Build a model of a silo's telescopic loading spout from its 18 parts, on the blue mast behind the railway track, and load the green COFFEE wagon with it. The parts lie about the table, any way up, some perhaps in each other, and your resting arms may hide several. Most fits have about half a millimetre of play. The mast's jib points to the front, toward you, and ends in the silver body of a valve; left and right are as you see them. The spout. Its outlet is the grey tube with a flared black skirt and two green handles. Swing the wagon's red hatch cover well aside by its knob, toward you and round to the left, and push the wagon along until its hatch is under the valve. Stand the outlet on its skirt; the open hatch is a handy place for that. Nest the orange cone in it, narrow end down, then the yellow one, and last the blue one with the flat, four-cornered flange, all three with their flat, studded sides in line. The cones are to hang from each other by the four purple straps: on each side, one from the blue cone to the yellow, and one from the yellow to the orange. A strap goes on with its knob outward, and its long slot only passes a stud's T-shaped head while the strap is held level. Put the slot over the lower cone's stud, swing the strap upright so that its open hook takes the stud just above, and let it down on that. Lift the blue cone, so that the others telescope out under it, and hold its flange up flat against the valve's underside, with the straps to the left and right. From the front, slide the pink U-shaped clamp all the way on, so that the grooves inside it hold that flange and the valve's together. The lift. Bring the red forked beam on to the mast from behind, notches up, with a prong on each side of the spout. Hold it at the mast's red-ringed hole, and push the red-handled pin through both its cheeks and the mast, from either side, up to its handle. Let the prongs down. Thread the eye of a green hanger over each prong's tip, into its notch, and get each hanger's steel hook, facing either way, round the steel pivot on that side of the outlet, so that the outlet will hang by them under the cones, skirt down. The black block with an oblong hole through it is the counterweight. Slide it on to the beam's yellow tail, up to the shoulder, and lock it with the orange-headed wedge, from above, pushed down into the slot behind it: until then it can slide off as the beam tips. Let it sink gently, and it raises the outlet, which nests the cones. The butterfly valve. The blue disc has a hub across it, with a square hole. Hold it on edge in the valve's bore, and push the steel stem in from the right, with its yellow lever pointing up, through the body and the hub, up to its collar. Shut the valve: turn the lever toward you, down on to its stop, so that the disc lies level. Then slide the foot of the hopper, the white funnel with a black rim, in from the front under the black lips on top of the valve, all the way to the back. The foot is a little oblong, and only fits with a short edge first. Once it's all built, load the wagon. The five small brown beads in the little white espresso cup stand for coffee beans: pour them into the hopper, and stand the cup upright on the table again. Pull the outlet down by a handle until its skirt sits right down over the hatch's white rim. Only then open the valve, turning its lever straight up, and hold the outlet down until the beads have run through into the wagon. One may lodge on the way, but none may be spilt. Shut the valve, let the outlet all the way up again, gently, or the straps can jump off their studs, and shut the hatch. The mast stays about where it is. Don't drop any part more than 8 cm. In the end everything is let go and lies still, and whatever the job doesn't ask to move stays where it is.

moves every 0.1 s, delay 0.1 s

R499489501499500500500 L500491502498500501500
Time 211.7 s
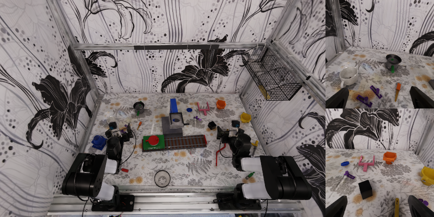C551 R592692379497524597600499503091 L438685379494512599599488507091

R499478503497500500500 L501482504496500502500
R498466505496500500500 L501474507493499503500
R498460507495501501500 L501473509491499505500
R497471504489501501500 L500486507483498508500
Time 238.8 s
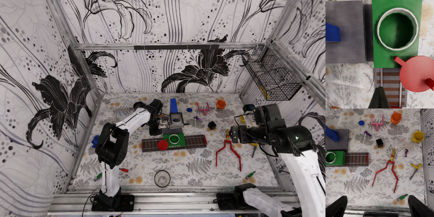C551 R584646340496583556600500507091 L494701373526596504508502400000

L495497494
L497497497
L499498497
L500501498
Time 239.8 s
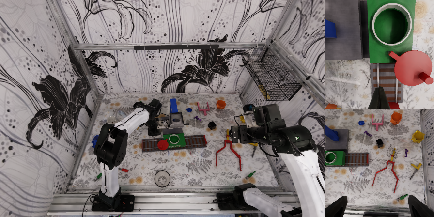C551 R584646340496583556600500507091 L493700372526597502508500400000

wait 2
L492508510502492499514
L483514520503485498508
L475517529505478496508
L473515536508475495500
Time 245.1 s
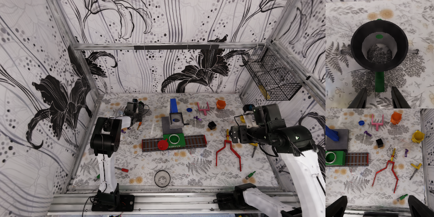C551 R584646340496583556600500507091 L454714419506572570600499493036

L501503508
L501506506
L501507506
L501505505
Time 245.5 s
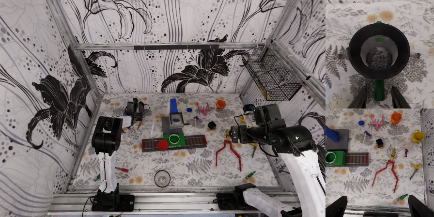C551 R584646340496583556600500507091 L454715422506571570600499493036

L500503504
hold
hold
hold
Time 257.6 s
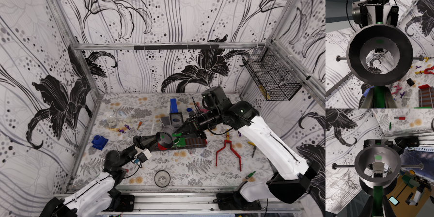C551 R512627327412544481547571447014 L496643337587471540548570447014

hold
hold
R500500500500500500486
R500500500500500500486
R500500500500500500486
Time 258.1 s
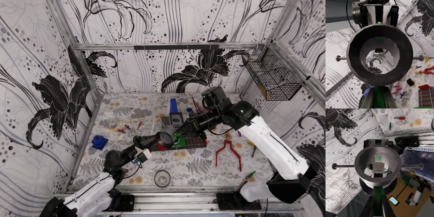C551 R512627327412544481547571447014 L496643337587471540548570447014

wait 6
L500500500501500500514
L500500500501500500514
L500500500501500500512
hold
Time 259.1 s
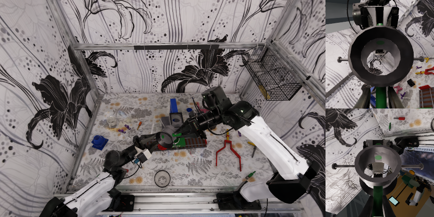C551 R512627327413545481548570447014 L496643336587470540549570447026

L500502500
L500503501
L493505498
L487507495
L487505494
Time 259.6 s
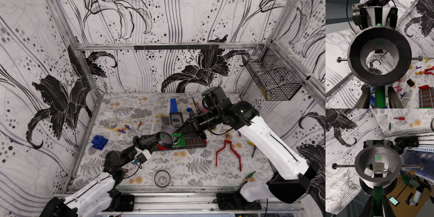C551 R512627327413545481548570447014 L495644336587470540548570448026

L488503493
L490504494
L489507496497501500500
L490506496497501500500
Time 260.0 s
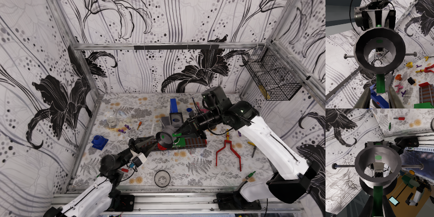C551 R512627327413545481548570447014 L491644333586469539549571450026

L491505497497502500500
L492504496497502500500
L492504496
L493502495
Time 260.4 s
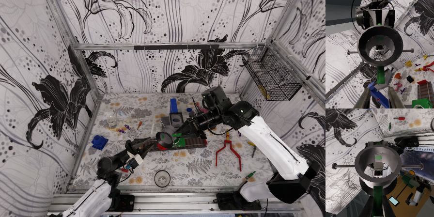C551 R512627327413545481548570447014 L488646333587470540548571449026

L495502497
L498501499
hold
hold
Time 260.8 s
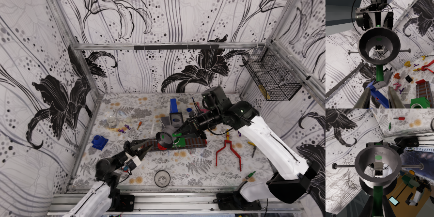C551 R512627327413545481548570447014 L486646331587470538548571448026

hold
hold
R499515501502501494490
R498531501505503488490
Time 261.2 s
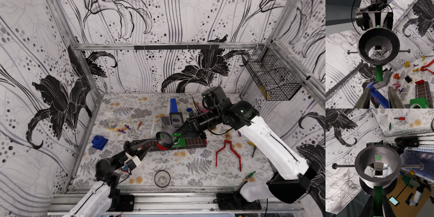C551 R512627327413545481548571448014 L486646331587470538548571447026

R497538501506504486490
R499549502507504482490
R502552504509506480490
R504544505509505482490
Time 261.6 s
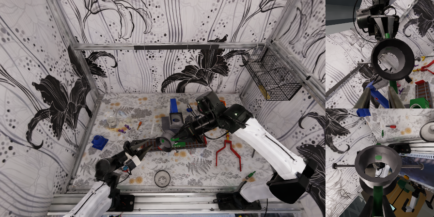C551 R510637327418555484555567450014 L486646331587469539548570447027

R507546505511505481490
R509547506513505480490
R509542504511504482490
R512543504512504480490
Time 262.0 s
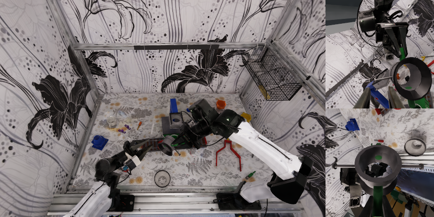C551 R510649327429570491565560453014 L486646331587469539548570447027

R515544506515503479490
R514537505512503483490
R517538505513502481490
R519538506516502480490
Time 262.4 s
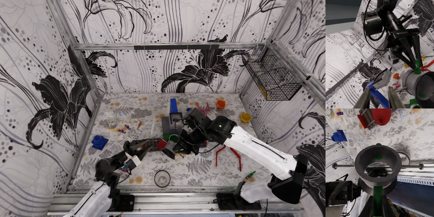C551 R512661326441581499574553458014 L486646331587470539548570447027

R522542505518501477490
R526544505519501475490
R528539509521500476490
R529536511523500476490
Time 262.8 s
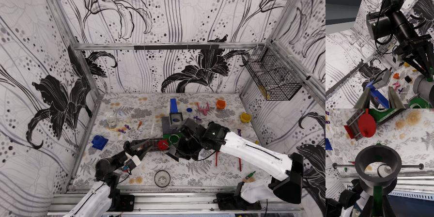C551 R516672326457590509583544466014 L486646331587470539548570447027

R530532512524499476490
R531528512525498476490
R531524513525498477490
R532521514526497477490
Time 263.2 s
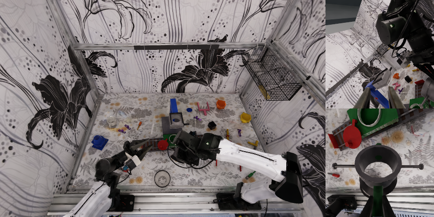C551 R521682326474594524592531477014 L486646331587470539548570447027

R531517515527497478490
R530513516527496478490
R529509517528495478490
R528507518528495479490
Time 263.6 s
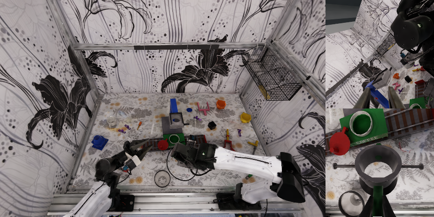C551 R527689327488590541598519488014 L486646331587470539548570447027

R526505518529494479490
R524503518530494479490
R519500519530493480490
R516498520531493481490
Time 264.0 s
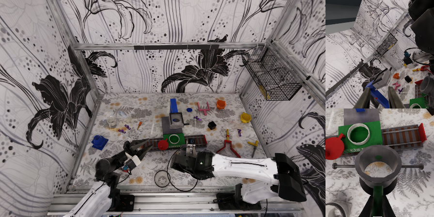C551 R530692330496581559600506500014 L486646331587470539548570447027

R506500526531493483490
R497503531531494485490
R487503537525496491490
R481501539520498497490
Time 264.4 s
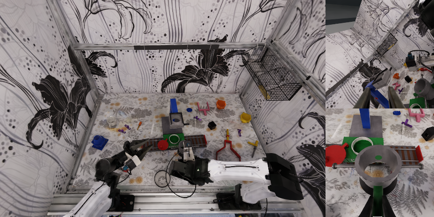C551 R529695335497566575599495509014 L486646331587470539548570447027

R481498538515500501490
R490497529513502500490
R494499524511502499490
R496499523510503499490
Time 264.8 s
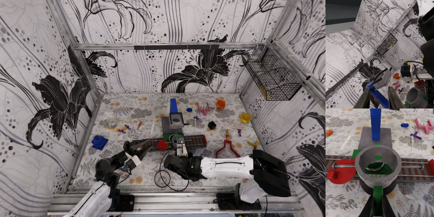C551 R521696344491559580599498512014 L486646331587470539548570447027

R498500523509503499490
R501501521508504499490
R501500517507503499490
R502501515507503498490
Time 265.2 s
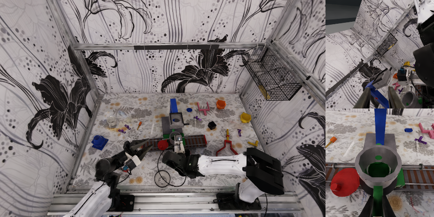C551 R517697350489556582599501512014 L486646331587470539548570447027

R503503513506503498490
R503504512505503498490
R504504512505504498490
R505504511504504497490
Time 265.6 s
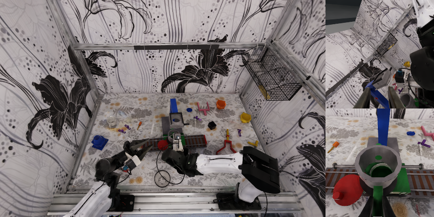C551 R515697353488553584599503513014 L486646331587470539548570447027

R506504508503504497490
R507502506503503497490
R506500504503503497490
R507501504503503497490
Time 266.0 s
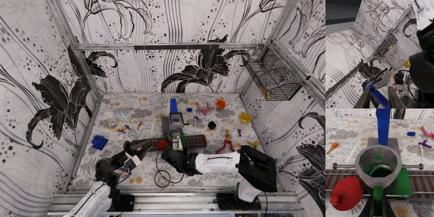C551 R515698354488552584599503512014 L486646331587470539548570447027

R507501504503503497490
R508501504503503497490
R508502503503503497490
R508502502502503497490
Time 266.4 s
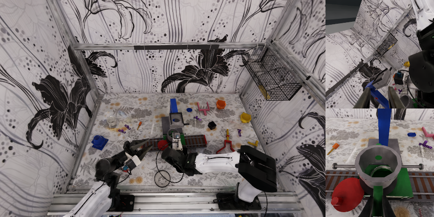C551 R515697355488552585599503512014 L486646331587470539548570447027

R507502501502503497490
R506502501501502498490
R505502500
R503502499
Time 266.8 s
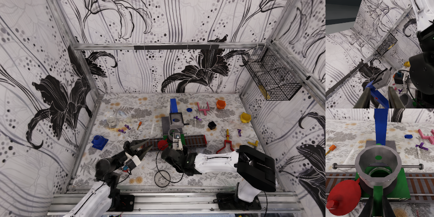C551 R516697355490550586599501510014 L486646331587470539548570447027

R502502499
R501502499
R501502499
R501502499
hold
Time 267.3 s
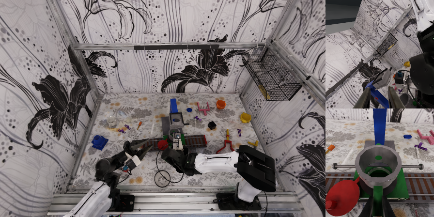C551 R517698355491550586600501510014 L486646331587470539548570447027

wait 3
R500505500501500500490
R500508500
R500510501
R498507502502500501490
R496504502503500502490
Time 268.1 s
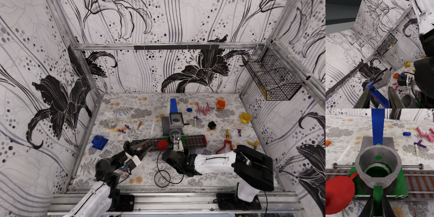C551 R518701355492551586600499510014 L486646331587470539548570447027

R496504502
R497504502
R498504501
R498504501
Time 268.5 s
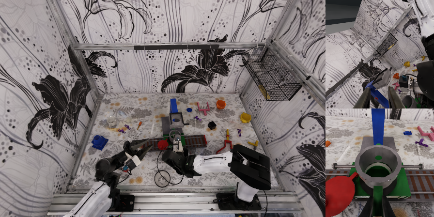C551 R517703355492549587600500509014 L486646331587470539548570447027

R499503500
R499502500
hold
hold
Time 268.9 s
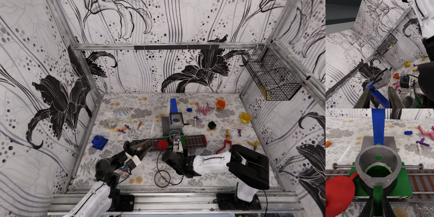C551 R517703355491549587600501509013 L486646331587470539548570447027

hold
hold
hold
hold
R500501501500500499514
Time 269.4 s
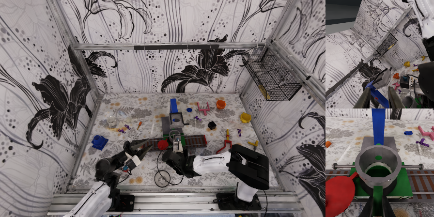C551 R517704355491549587600501509013 L486646331587470539548570447027

R500501501500500499514
R500501500500500499512
hold
R498499499
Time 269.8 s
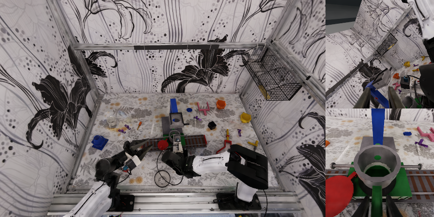C551 R517704356493548587600499509026 L486646331587470539548570447027

hold
R499495493
R500492486
R500491487
R500487485
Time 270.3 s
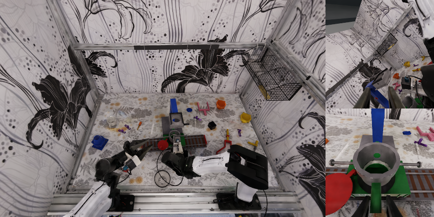C551 R518705354493549587600497509026 L486646331587470539548570447027

R501484487500501503500
R501484487500501503500
R500484488501501503500
R500485489501501503500
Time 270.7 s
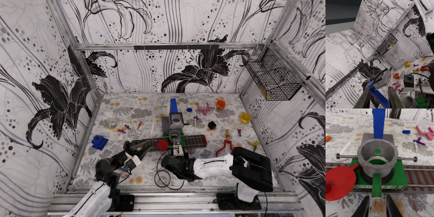C551 R518703350493550587599496510026 L486646331587470539548570447027

R499485490501501504500
R499484490501501504500
R499483491501501504500
R498485494501501504500
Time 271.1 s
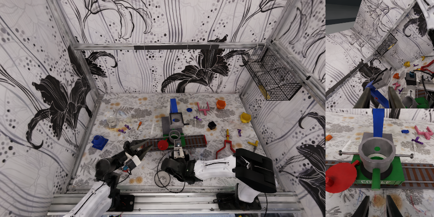C551 R519702347493550587599496510026 L486646331587470539548570447027

R497486496501501504500
R497486498501501504500
R496486499501500505500
R495486499501500505500
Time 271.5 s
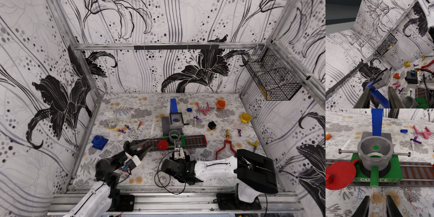C551 R519702346494550586599495509026 L486646331587470539548570447027

R495486499501500505500
R495489499501500504500
R497493499
R499498499
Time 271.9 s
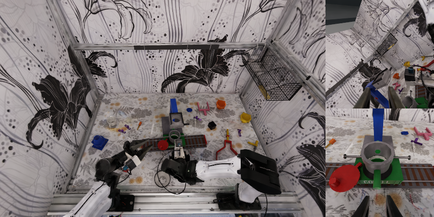C551 R518699346492549587600499509026 L486646331587470539548570447027

hold
hold
hold
hold
